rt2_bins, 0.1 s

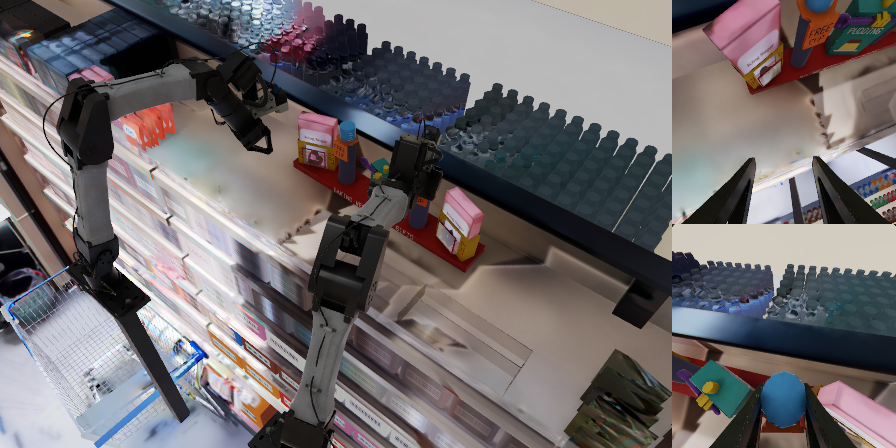R 608 -125 198, 86 17 -49, 20 -98 1, 39. L 440 225 201, 41 -19 -89, -34 -94 4, 59. Camera -190 -532 1023, 50 42 -75, 64 -77 0

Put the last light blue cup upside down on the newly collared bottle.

0 129 126 128 129 128 127 155 128 128 128 128 128 128 91
